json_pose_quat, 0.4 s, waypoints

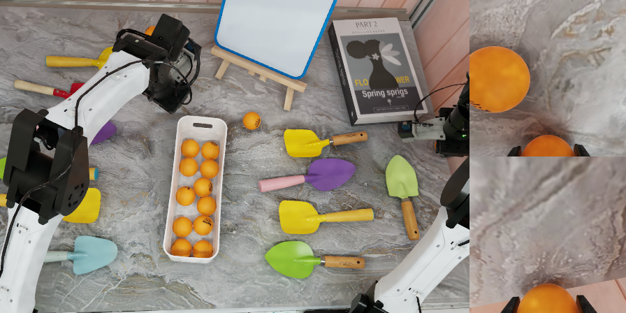R 373 -565 20, 3 -25 -97, 98 -17 8, 39. L 488 51 22, 26 -13 -96, -60 -80 -5, 39. Camera -4 0 856, 38 -10 -92, -4 -100 9
{"right": {"position": [0.373, -0.565, 0.020], "rotation": [0.108, 0.760, 0.637, -0.068], "gripper": 0.039}, "left": {"position": [0.488, 0.051, 0.022], "rotation": [0.022, 0.937, -0.318, 0.145], "gripper": 0.039}}

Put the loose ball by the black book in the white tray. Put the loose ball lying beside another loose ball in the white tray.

{"right": {"position": [0.362, -0.560, 0.080], "rotation": [0.107, 0.759, 0.637, -0.075], "gripper": 0.035}, "left": {"position": [0.452, 0.059, 0.099], "rotation": [0.012, 0.924, -0.363, 0.119], "gripper": 0.035}}
